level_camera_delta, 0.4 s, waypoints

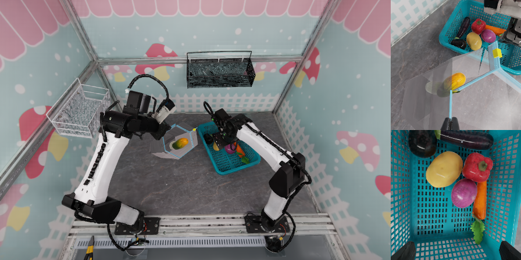R 165 682 483, 13 92 38, 89 -27 36, 83. L -114 517 435, 49 72 49, 68 5 -73, 1. Camera 876, 0 77 63, 100 0 0

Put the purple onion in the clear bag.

R518549541468483483501 L500501498499500500499
